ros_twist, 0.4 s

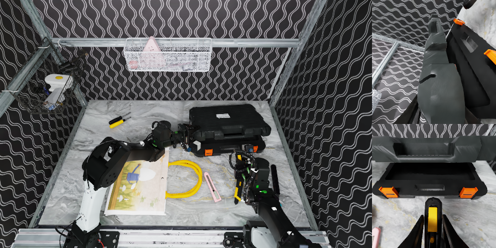R 303 -294 99, 87 10 -49, 10 -99 -1, 28. L 427 -108 137, 41 -90 -14, -35 -1 -94, 39. Camera -129 -58 891, 62 1 -78, 1 -100 0

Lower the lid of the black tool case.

right_twist: {linear: {x: 0.000, y: 0.000, z: 0.000}, angular: {x: 0.00, y: 0.00, z: 0.00}}
right_gripper: {position: 0.022}
left_twist: {linear: {x: 0.035, y: 0.004, z: 0.054}, angular: {x: -0.03, y: 0.27, z: 0.01}}
left_gripper: {position: 0.000}
